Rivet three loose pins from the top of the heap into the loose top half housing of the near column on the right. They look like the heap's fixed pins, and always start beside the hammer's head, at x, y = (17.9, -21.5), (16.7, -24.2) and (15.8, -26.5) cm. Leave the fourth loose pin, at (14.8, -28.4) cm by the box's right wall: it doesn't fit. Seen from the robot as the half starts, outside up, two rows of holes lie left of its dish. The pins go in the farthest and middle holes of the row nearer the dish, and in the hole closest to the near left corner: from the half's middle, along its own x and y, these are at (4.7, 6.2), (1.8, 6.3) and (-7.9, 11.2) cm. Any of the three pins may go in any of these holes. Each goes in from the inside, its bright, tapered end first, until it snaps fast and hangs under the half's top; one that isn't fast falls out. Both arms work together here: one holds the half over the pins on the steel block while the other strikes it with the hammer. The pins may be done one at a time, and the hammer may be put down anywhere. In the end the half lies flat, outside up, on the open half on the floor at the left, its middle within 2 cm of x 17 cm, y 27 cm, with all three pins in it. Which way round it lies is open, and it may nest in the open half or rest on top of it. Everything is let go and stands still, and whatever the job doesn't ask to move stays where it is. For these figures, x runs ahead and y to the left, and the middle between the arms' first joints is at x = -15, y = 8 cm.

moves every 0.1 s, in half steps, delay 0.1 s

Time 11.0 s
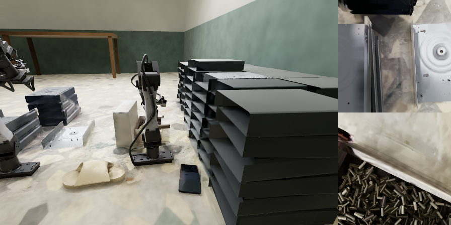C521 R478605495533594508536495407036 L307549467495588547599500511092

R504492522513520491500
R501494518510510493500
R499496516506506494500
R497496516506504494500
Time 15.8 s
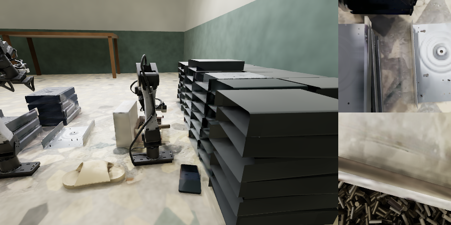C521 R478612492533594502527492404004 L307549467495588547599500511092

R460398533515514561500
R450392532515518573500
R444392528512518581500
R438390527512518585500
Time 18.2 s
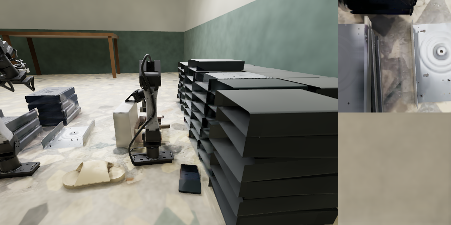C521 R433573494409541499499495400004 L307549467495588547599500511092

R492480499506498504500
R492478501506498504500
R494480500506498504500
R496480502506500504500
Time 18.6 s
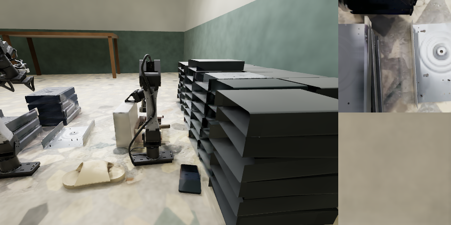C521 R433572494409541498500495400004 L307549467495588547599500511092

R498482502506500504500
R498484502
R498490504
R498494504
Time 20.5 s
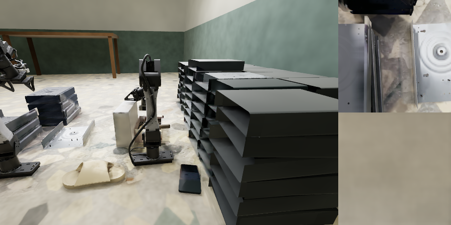C521 R432570495408539501500501400004 L307549467495588547599500511092

R503530492492500499500
R503530492492500499500
R502528494492500499500
R502526494492500499500
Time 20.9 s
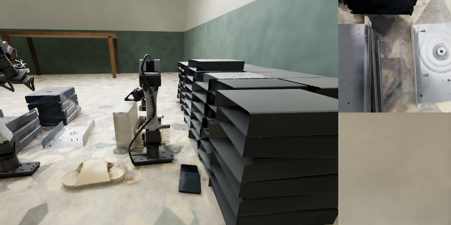C521 R432570495408539501500501400004 L307549467495588547599500511092

R503526492492500499500
R503526492492500499500
R502522494494500498500
R502516498
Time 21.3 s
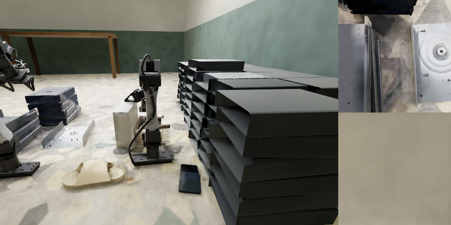C521 R432572494408539500500498400004 L307549467495588547599500511092

R502510502
R502508502
R502506502
R502506502
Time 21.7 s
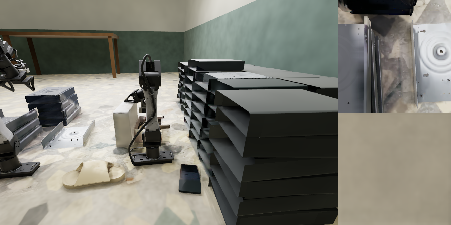C521 R432573494408539499500498400004 L307549467495588547599500511092

R502506502
R502506502
R502506502
R502506502
R502506502
R502506500
R502506500
R502506500
R502504500
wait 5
R500502500500500498516
R500502500500500500516
R500502500500500500509
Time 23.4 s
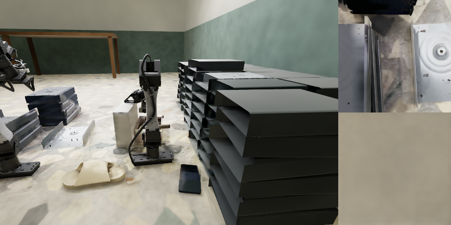C521 R432573494408538499500498400019 L307549467495588547599500511092

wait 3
R500498500
R500494500
R502484500
R506474502
R521464506502502496500
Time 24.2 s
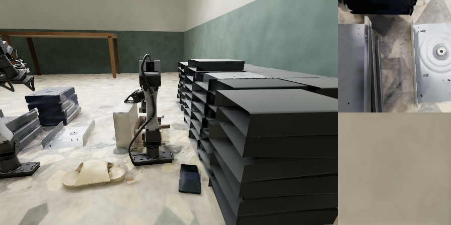C521 R432573493408539498500495400019 L307549467495588547599500511092

R535454513508506495500
R566454521513516489500
R584454522515522483500
R602462518516528473500
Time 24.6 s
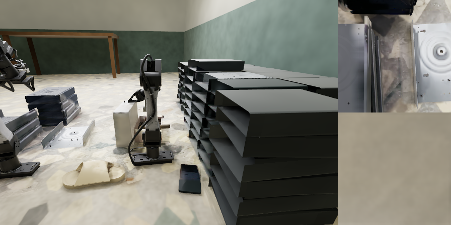C521 R445573495414550503489488401019 L307549467495588547599500511092

R611464514519532464500
R599474509527520458500
R583480506531506454500
R551494506539478453500
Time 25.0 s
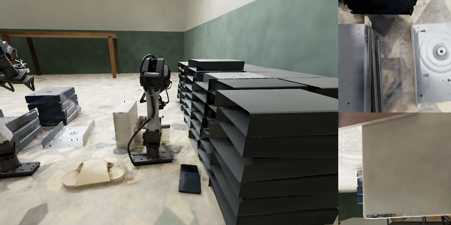C521 R459575495426566514478495403019 L307549467495588547599500511092

R533504510545458453500
R515510513549438454500
R503520516549424454500
R497526518545412457500
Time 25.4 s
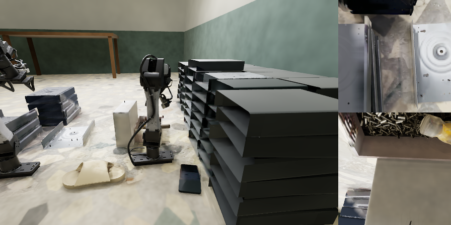C521 R464581495442581508504513401019 L307549467495588547599500511092

R497524520543408459500
R500520524543404463500
R500518522541402465500
R500516524538400465500
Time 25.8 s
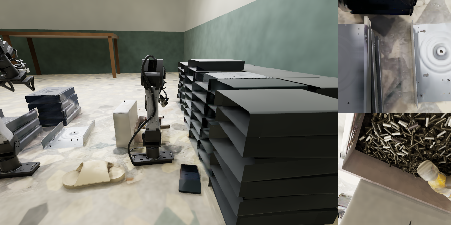C521 R464590496459591496552520417019 L307549467495588547599500511092

R498516526534396467500
R500514530530394468500
R500512530526394470500
R498510532522398474500
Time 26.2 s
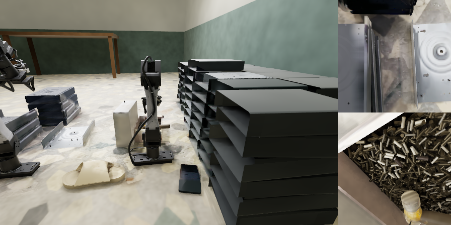C521 R465597497481597488589512457019 L307549467495588547599500511092

R498508532520400476500
R496506532517416481500
R494506533515428485500
R492496529512454493500
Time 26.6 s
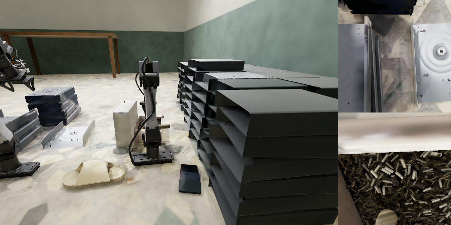C521 R466602499500599486600500501019 L307549467495588547599500511092

R490488525512474501500
R486480521510488505500
R482478521511494507500
R481478519511496509500
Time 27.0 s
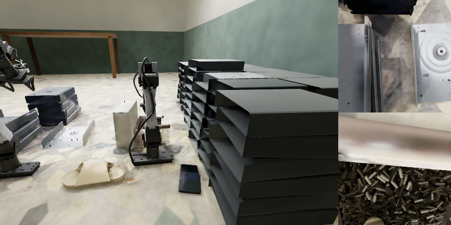C521 R467603500505599487599497511019 L307549467495588547599500511092

R479478520511498509500
R481482515509498509500
R483484511507500508500
R488488507504500506500
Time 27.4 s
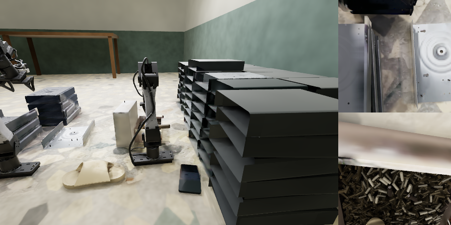C521 R466602501504599489599497513019 L307549467495588547599500511092

R492492503
R496494500
R498496500
R498496500
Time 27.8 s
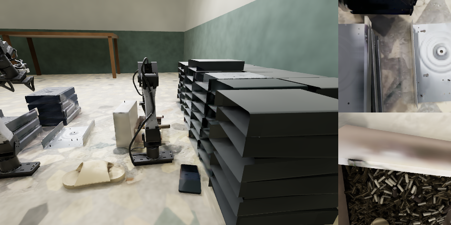C521 R465601502502599490599499513019 L307549467495588547599500511092

R500496500
R500496500
R500496500
R500496500
R500496500
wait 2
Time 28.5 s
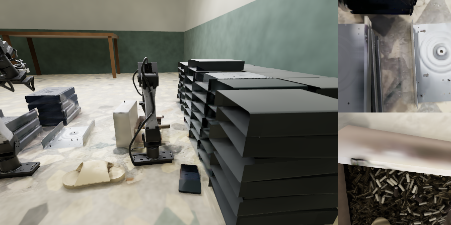C521 R465601502502600490599499513019 L307549467495588547599500511092

hold
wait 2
R502512498486500499500
R504522494470500496500
R504538494460500495500
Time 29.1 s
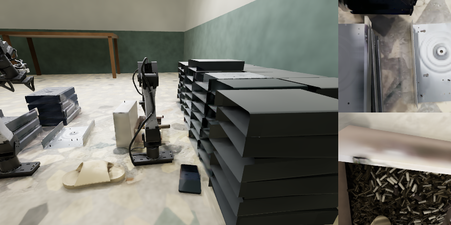C521 R465600502503599485599499513019 L307549467495588547599500511092

R504558494453500493500
R506558494460500495500
R504552496468500496500
R504538496478502500500
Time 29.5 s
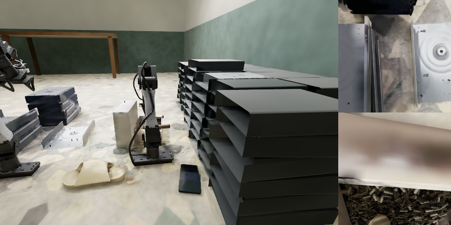C521 R465605501506595468599499513019 L307549467495588547599500511092

R506536496484502499500
R506536494488500501500
R506536494488500499500
R505542492486500499500
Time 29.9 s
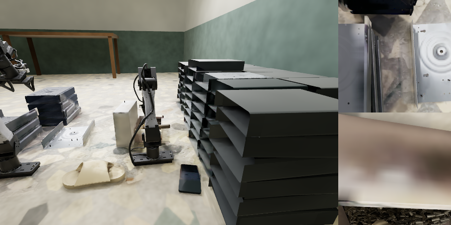C521 R465607502506594467599499513019 L307549467495588547599500511092

R507546489486500499500
R507544487486500499500
R507542483484500499500
R508544479484500499500
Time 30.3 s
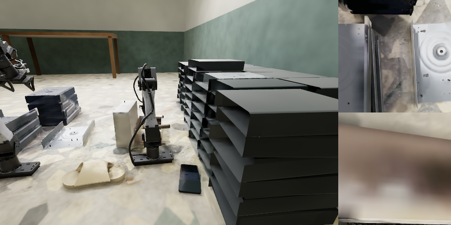C521 R465608503505594468599499513019 L307549467495588547599500511092

R508542479484500499500
R508538479482500499500
R508536479484500499500
R507536483484500499500
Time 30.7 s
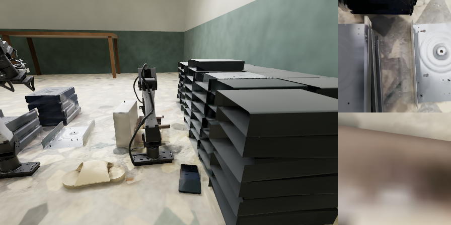C521 R465609503505594467599499513019 L307549467495588547599500511092

R509534481484500499500
R507528483486500499500
R503516490492500501500
R504506496
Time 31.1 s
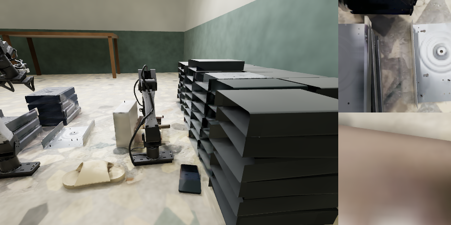C521 R465613501506592462599499514019 L307549467495588547599500511092

hold
hold
R502500498500502500486
R502500498500502500486
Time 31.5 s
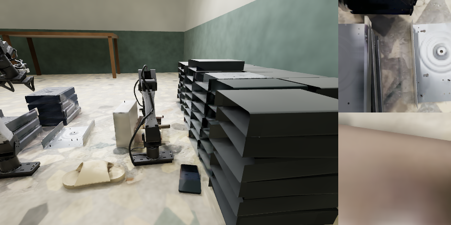C521 R465613501506592462599499514011 L307549467495588547599500511092

R500500498498502500495
hold
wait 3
R496482498504498506500
R496462496509494509500
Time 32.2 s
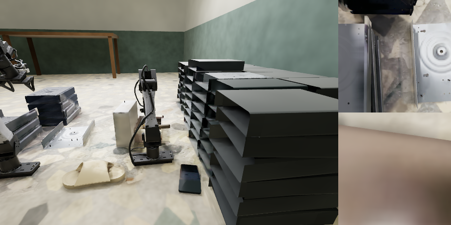C521 R465613500505592461599500513004 L307549467495588547599500511092

R495442492521486514500
R495424490532480522500
R495406490548474530500
R495404486555470536500
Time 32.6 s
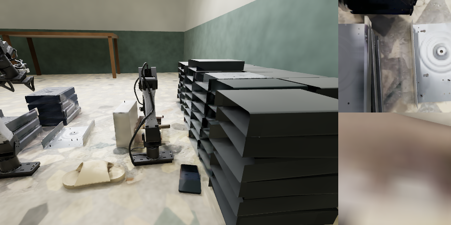C521 R464605498496597475597510522004 L307549467495588547599500511092

R492406479555464540500
R490410475557460540500
R486414473557458542500
R484414471557458542500
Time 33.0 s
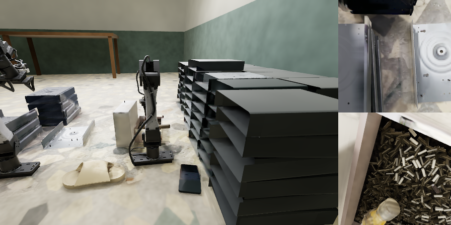C521 R463593494477597501589521542004 L307549467495588547599500511092

R482412471559458544500
R480412471559456544500
R478410472561456544500
R474410472563456543500
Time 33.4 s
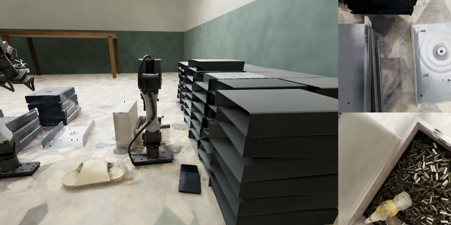C521 R462583490456588519576525560004 L307549467495588547599500511092

R470410472565456543500
R468410472565456543500
R454416481565456543500
R439422491565456543500
